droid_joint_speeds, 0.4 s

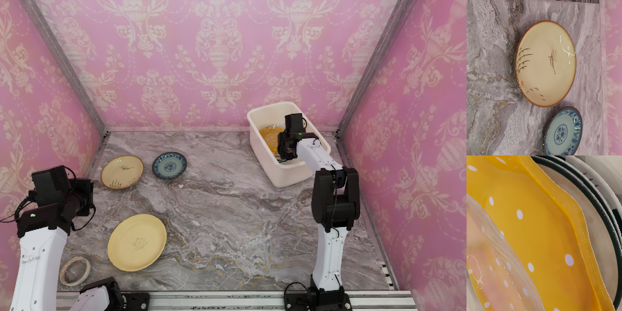R joints 5 121 99 -30 0 91, 553 -252 110, 60 6 -80, -80 -5 -60, 5. L joints 17 54 54 -43 0 -73, 277 393 229, 69 22 -68, 71 -8 70, 29. Camera -109 -46 883, 62 0 -78, 0 -100 0

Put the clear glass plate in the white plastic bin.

[0.00, 0.03, -0.15, 0.14, 0.00, 0.02, 1.00, 0.00, 0.00, 0.00, 0.00, 0.00, 0.00, 0.68]
